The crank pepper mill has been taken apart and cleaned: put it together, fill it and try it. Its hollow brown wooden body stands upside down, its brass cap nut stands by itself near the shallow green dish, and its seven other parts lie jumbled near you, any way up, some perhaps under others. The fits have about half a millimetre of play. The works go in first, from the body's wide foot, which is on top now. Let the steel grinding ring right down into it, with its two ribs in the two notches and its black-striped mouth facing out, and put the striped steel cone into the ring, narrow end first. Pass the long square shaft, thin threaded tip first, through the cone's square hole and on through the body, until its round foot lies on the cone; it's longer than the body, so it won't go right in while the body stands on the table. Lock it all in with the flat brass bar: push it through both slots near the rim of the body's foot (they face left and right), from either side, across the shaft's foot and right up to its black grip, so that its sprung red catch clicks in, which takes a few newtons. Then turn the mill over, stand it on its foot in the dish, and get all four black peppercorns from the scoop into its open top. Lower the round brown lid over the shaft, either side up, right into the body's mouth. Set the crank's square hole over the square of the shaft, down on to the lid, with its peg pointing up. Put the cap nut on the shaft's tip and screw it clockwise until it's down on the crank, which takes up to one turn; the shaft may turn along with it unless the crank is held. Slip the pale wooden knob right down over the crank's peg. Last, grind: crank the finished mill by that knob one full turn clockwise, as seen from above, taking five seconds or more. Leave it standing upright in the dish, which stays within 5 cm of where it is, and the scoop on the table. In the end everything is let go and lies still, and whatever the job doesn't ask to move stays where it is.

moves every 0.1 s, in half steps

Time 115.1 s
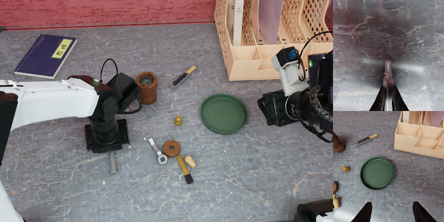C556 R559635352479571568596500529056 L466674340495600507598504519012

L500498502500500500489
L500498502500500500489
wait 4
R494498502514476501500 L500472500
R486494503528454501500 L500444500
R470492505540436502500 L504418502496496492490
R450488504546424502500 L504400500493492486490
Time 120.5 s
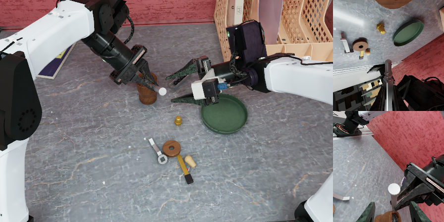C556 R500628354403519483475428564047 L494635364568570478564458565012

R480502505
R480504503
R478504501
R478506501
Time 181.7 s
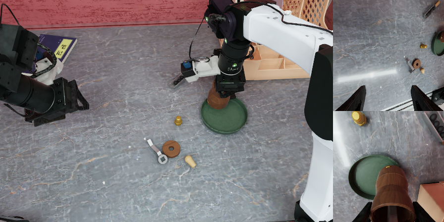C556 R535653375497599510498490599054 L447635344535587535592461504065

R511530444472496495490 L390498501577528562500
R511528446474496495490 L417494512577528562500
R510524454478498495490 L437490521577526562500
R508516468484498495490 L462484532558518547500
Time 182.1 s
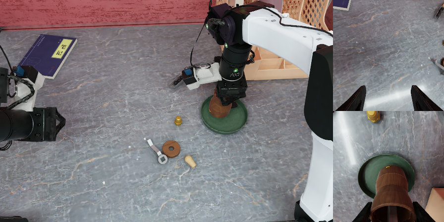C556 R536656370498600502497498600054 L436638338521578559598488482065

R505508480490500498490 L476480537538510532500
R502502490 L486478539523504519500
L490484534515502511500
L495490526510502508500
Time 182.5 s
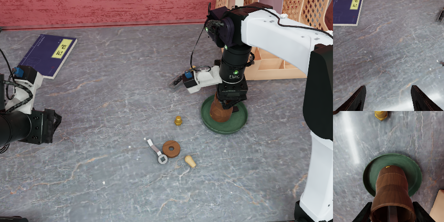C556 R537656368498600499497501600054 L434637340517573566598497478065

L497492522508502506500
L497494518506500504500
L497494512506500502500
L500494508
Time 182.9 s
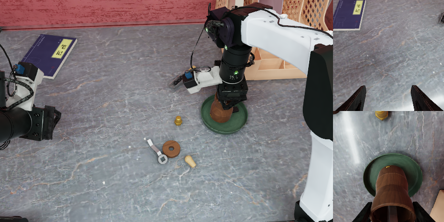C556 R537656368499600499497501600054 L434636342515571569598500478065

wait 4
R502504502500500498490
R504508500498502498490
R504508500
R504512500
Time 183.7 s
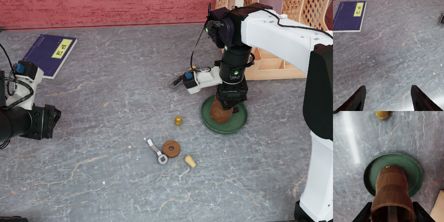C556 R537657367499600498497502600054 L434636343515571569598501478064

R504516500
R504518502
R502518506
R502516510
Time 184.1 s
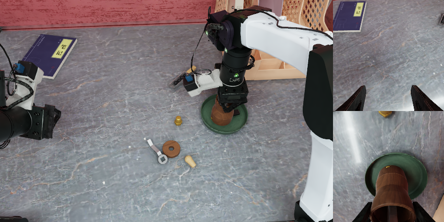C556 R537658366499600497497503600054 L434636343515571569598501478064

R500516510
R502514508
R502512508
R502510508
R502510508
R502510508
R502510508
R500510508
R500510508
R500510508
R500510506
R500510504
R500506504
R500502504
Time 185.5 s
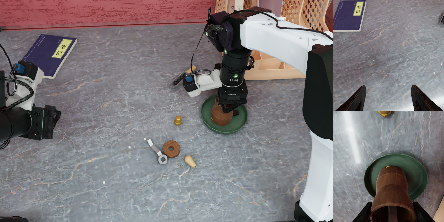C556 R537659367499600497497503600054 L434636342515571569598500478064

R500502504500500498516
R500502504500500498516
R500502506502500498515
R502494502
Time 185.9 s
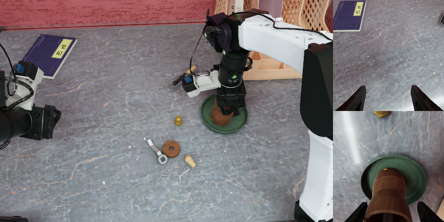C556 R537660368499600498497502600069 L434636342515571569598500478064

R504488498
R504488496
R504462496
R502436498
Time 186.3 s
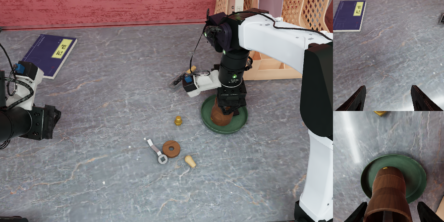C556 R537659368500600498497502600069 L434636342515571569598500478064

R500416500500510500500
R502410498500518502500
R500428498500544504494
R498444496498564506494
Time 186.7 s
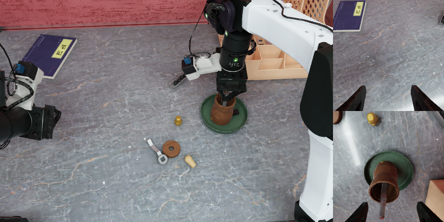C556 R536648371499600501508500600065 L434636342515571569598500478064

R492460506496580508489
R483468517497590512493
R476482531497594514490
R472498537495596514493
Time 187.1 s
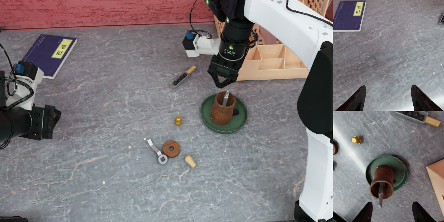C556 R534642375496600505547498588053 L434636342515571569598500478064

R466510544493598514490
R463512550495598514493
R461514556497598514490
R459518558497598514493
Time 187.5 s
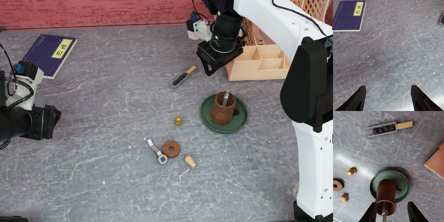C556 R530644384494600508582501557040 L434636342515571569598500478064

R457522560497598514490
R457528560497598514494
R459534556497598514494
R457536552499598514500
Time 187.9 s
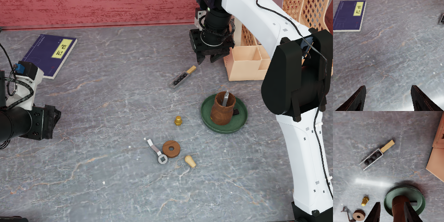C556 R526648395493599512599505513031 L434636342515571569598500478064

R460540548499596512500
R462540548501596512500
R468542544502596510500
R476546541502598510500
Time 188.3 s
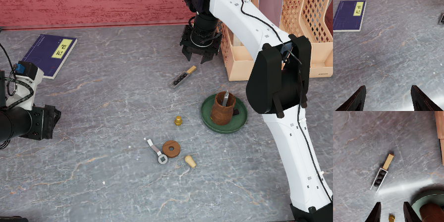C556 R521655401494599514594511467031 L434636342515571569598500478064

R482554533504590508500
R487562527504582506500
R489548521504556502500
R491526522506532502500
